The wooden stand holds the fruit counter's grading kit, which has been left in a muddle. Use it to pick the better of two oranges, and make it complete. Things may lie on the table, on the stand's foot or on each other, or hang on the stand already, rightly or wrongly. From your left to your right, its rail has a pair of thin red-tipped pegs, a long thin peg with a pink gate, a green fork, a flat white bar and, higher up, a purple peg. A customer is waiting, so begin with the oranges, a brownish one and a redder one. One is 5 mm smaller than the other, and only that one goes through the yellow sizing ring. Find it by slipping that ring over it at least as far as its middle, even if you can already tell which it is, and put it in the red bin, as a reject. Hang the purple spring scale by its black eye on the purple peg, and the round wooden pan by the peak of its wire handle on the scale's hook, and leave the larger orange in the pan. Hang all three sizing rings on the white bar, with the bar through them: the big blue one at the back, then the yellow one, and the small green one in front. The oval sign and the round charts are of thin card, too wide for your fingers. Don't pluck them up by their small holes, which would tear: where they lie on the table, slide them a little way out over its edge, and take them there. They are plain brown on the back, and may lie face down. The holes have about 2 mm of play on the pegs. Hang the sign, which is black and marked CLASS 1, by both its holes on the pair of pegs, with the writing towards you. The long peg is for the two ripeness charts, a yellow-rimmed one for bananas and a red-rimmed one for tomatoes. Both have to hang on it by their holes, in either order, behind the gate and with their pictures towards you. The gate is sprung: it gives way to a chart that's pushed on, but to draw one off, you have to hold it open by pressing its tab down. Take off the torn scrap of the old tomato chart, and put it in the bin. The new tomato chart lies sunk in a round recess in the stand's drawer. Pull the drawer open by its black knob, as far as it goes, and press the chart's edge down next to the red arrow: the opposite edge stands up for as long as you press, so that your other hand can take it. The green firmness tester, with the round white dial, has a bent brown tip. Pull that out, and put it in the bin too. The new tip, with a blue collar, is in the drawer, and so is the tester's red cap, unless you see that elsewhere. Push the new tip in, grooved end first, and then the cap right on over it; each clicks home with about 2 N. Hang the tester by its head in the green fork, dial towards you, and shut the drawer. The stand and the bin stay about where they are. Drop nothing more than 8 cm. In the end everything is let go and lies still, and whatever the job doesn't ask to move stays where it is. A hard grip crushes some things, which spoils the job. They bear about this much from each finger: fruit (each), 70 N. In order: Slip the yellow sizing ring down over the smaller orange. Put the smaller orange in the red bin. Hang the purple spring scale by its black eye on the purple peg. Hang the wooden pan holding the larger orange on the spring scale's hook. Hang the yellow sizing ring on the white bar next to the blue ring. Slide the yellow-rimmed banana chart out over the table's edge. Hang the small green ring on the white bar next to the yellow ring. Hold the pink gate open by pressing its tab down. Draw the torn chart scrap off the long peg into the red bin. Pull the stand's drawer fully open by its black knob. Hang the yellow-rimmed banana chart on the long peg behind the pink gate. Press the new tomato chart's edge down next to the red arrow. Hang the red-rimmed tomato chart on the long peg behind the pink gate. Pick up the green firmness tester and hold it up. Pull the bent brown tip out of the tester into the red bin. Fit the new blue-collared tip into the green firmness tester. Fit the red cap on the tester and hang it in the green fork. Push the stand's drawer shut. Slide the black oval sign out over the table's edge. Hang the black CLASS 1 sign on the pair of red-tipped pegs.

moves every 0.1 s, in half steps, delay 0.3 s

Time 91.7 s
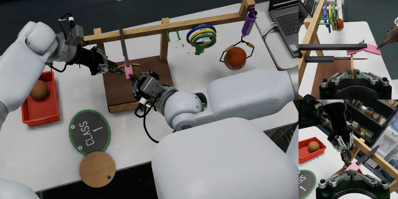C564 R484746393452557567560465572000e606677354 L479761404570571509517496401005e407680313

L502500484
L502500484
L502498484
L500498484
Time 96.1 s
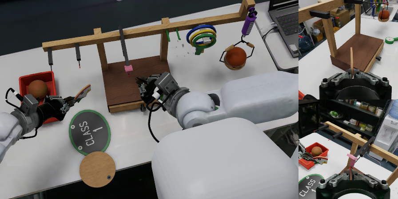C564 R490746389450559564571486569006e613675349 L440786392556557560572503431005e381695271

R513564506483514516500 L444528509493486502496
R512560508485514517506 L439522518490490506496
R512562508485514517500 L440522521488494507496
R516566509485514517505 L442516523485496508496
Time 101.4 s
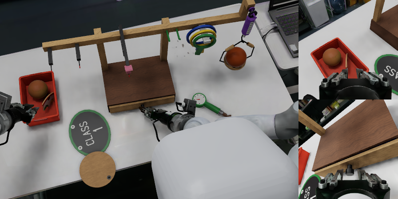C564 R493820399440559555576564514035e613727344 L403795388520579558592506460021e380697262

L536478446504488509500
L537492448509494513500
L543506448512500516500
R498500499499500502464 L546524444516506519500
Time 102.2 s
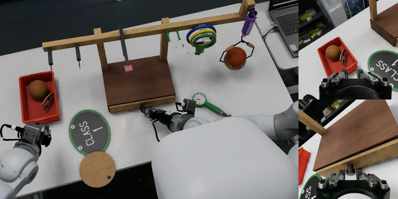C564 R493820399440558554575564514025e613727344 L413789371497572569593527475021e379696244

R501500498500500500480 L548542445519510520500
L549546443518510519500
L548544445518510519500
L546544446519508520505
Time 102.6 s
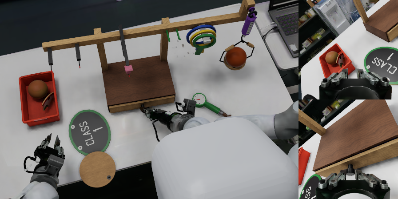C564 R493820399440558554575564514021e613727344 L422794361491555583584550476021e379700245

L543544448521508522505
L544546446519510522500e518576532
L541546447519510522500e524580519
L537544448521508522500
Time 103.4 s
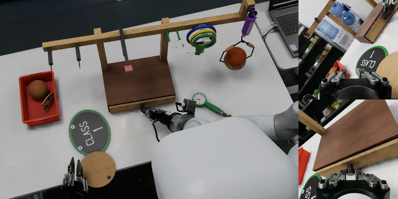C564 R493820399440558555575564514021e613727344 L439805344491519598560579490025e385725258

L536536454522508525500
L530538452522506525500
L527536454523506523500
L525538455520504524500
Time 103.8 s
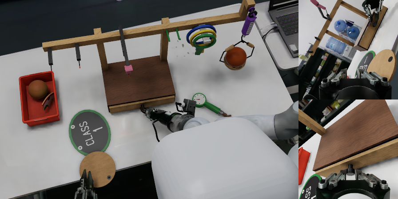C564 R493820399440558554575564514021e613727344 L449810335497500600546589501025e394741253

L520538456518502524500e569552413
L507526473510500515500
L495530480500494516505
L500526484500492521505
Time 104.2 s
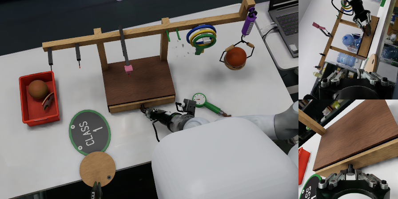C564 R493820399440558554575564514021e613727344 L457816327505483598531594515025e404754238

L506520485500496515500e530512460
L497522489492492512500e523502453
L484524491488484515500
L492518492490486514500
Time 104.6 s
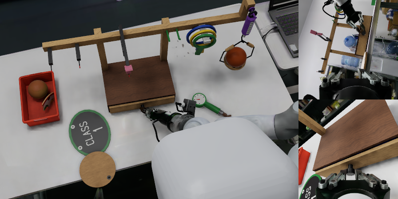C564 R493820399440558554575564514021e613727344 L458821323505481598519597518029e411758230

L497510495493492509500
L497508497494494507500e518498464
L495512496493492509500e525498455
L488514492491488510500
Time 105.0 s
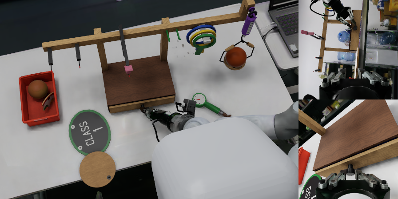C564 R493820399440558554575564514021e613727344 L457825321499488599508599513030e415759223

L491512495491490510500
L495508496494494507500
L497504497e517500476
Le517500478
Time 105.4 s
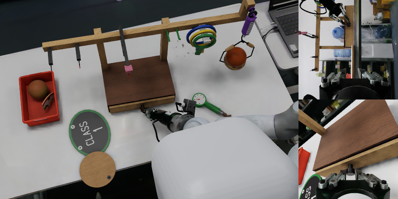C564 R493820399440558554575564514021e613727344 L456828321495492600502600508030e418759218

L495502496
hold
hold
hold
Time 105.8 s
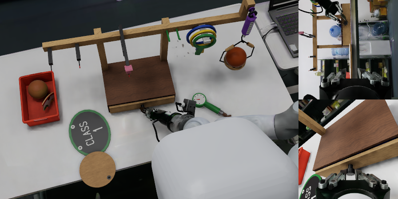C564 R493820399440558554575564514021e613727344 L455829320492495600499600505030e420758215

hold
hold
hold
hold
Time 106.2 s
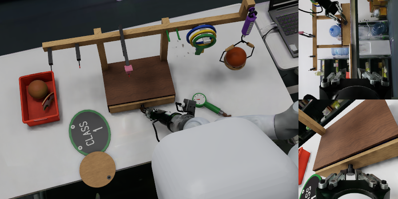C564 R493820399440558554575564514021e613727344 L455829320492495600499600505030e420758215

hold
R502500494 L499498510
R503500488 L501498519
R505500472 L498492537498500499500
R509500459 L497492549e507504498
R510500447 L497488549e511506497
R512500441 L491494541
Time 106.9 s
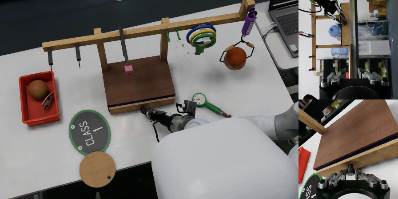C564 R493820397440558554575564514021e614727343 L455829322492496600499600504030e420759215

R511500437 L496496528
R511500437e523518471 L498494524
R512500435e525522468 L499496512
R514502435 L500496506e511502489
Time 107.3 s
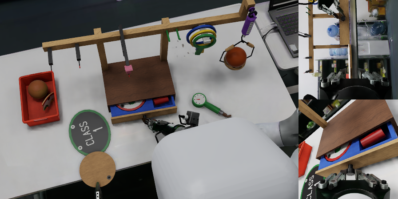C564 R495820386440558554575564514021e617727341 L455829330492497600499600503030e421760216

R513502437 L499498504e515500483
R512500443 L496500499
R507500460e516516473
R507502469e517520469
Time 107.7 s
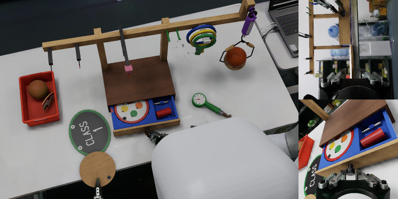C564 R497820374440558555575564514021e621730336 L455828333493496600499600504030e422761216

R506502471
R506500471
R504500476 Le512500485
R504502486e510512480 Le515500483
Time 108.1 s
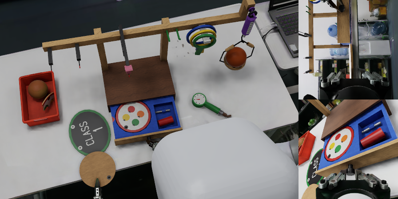C564 R499820366440558555575564514021e623733331 L454828333492496600499600504030e423761215

R503502488e511516476 L496502499
R504502486
R504500485
R504500485
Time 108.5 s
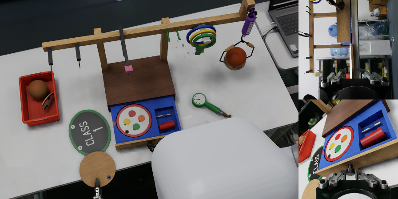C564 R500820362440558554575564514021e625734329 L454828333492496600499600504030e425761213

R503502488e507512481 L500500500500500500470e514500485
R503502490e508514477 L501500498501500498470e517500484
R502502494 L497502497499498498481
hold
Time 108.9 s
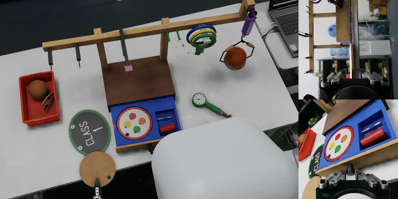C564 R500820359440558554575564514021e626735327 L454828333492496600499600504025e425761213

hold
hold
hold
hold
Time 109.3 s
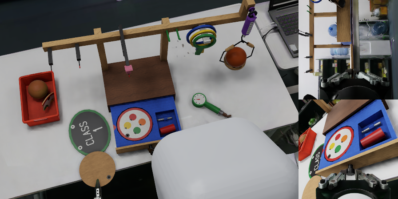C564 R500820358440558555575565514021e627736324 L454827333492496600500600504005e426761212

hold
hold
hold
hold
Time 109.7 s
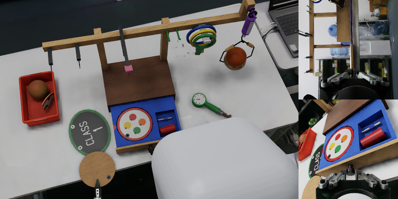C564 R500820358440558555575565514021e627736324 L454827333492496600500600504005e427761211

R501500498500500500514
R501500498500500500514
R501502498500500500512
R503504503
R503502503
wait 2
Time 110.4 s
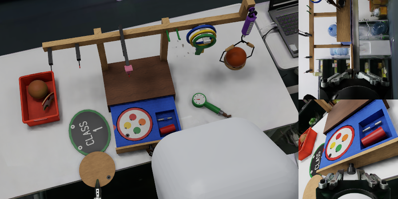C564 R500820358439558554575565514033e627736324 L454827333492496600500600504005e427761211

R507496498 L500494500
R510492492 L500486500
R515476490498498501500 L498468499500504500496
R519462491495496503500 L496450499501506498496
R517438513495490505500e546448477 L488430505502514492496e451452482
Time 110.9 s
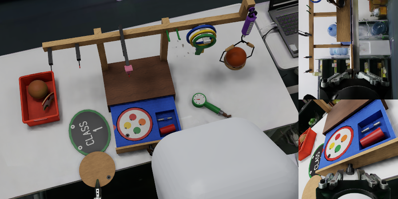C564 R501820358440558555575564514033e628735324 L454827333492497600500600503005e426760211

R510418532493484509500e550434476 L485420510503520488496e435440488
R505410557492480512500 L471414515503528488496
R502410569491478512500 L472412517500534485496
R502436577490484514500 L469414516500534485496
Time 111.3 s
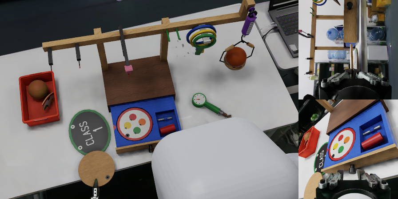C564 R504812357435559548573567516033e634728321 L453820332499500600504600500005e418752209

R500462575489488516500 L473414515502534484496
R504488547493494509500 L482442512503520490496
R505506549491496510500 L481440518502520492496
R496522545483492518500 L487430517498528485496
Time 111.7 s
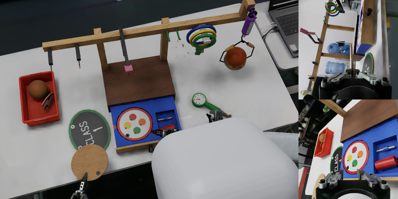C564 R504798367423556532563576519033e640717320 L448806334522501598516599495005e401736212

R501530563483496516500e477536516 L485426531491526487496
R503530557486496515500e475538516 L500434539486522490496
R500520539489498511500 L523442544480516490496
R503516528492500506500 L529448552475512493496
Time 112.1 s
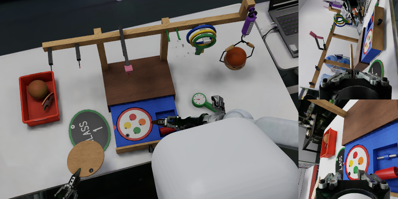C564 R504799376416550522554583514033e638718322 L444797336538503592524596487005e391722217

R497504510 L544446551474512491496
R496500505 L541446555475510493496
R496496501 L541446553475510493496
R496496501 L538446556475510493496
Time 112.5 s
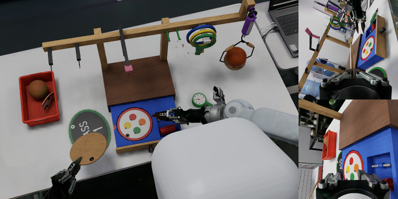C564 R504803383413546517548587509033e634723325 L447790343548519586528589464005e385710223

R496496501 L538448558475510493496
R496496499 L537446560475508493496
L537444562475508493496
L536444564475508493496
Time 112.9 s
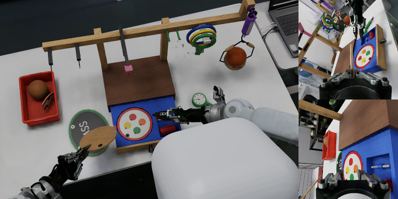C564 R504804383413546517548588509033e634723325 L455785351555537575529575441005e383707227

L534444565477508494496
L532444565477506494496
L532448565475506493496
L532450565473508493496e523568612
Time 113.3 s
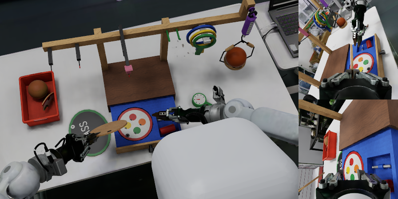C564 R504803383413546517547588509033e634723325 L463780360562551560528557423005e385720233

L531452567473506493496
L531454567473506493496
L533458563472508495496
L529460562474506495496
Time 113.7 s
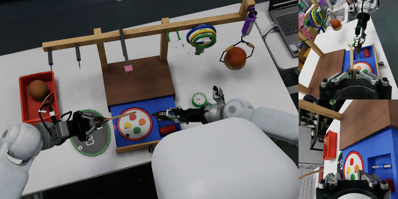C564 R504803383413545517547588509033e634723325 L470774369568560542526535410005e389734252

L516470546486502496496
L512476541488502497496
L511482534486502498496e506468562
L514478541490502499496e504460561
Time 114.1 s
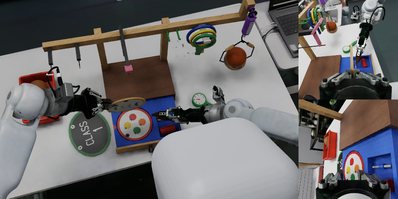C564 R504803383413545517547588509033e634723325 L476767378573564525521514403005e395737275

L502486530493500502496
L501490525
L501492525498500499496
L501492525e496468524
